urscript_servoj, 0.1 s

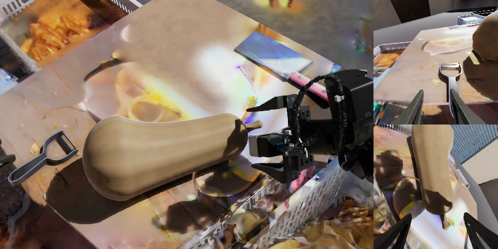R joints 17 121 61 28 -43 -68, 442 -54 65, 39 84 -38, 75 -5 65, 94. L joints 31 132 87 -15 67 66, 493 424 61, 64 -69 -35, -76 -64 -12, 47. Camera 17 2 702, 60 8 -80, -6 -99 -15
servoj([0.2966, 2.1110, 1.0686, 0.4895, -0.7581, -1.1852]) # right
rq_move(0) # right
servoj([0.5341, 2.3123, 1.5189, -0.2663, 1.1617, 1.1485]) # left
rq_move(127) # left

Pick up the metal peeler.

servoj([0.5152, 2.3205, 1.5370, -0.3276, 1.1386, 1.1541]) # left
rq_move(128) # left
